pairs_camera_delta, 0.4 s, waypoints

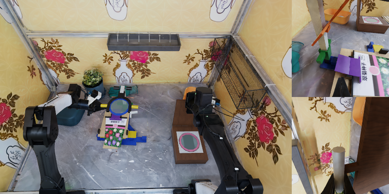R 216 -4 819, -2 -39 92, 0 92 39, 14. L -235 60 950, 92 16 37, 13 74 -66, 0. Camera 902, 1 -65 -76

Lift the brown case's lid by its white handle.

R: position x=-4 y=-11 z=+12 rotation rx=+2.5 ry=-0.8 rz=-0.1 grip=-6 | L: position x=+0 y=+0 z=+0 rotation rx=+0.1 ry=+0.0 rz=+0.0
